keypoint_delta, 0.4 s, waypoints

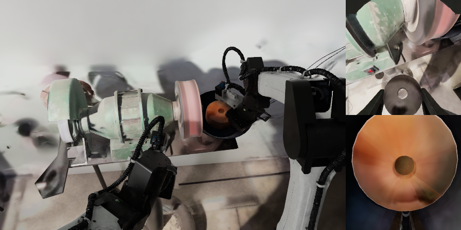R 192 738 530, -15 97 17, 77 1 64, 10. L -33 655 348, 18 60 78, 97 1 -24, 53. Camera 765, 0 79 61, 100 0 0

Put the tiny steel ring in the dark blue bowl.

R497502500490500493506500507 L499499499462501509540502490
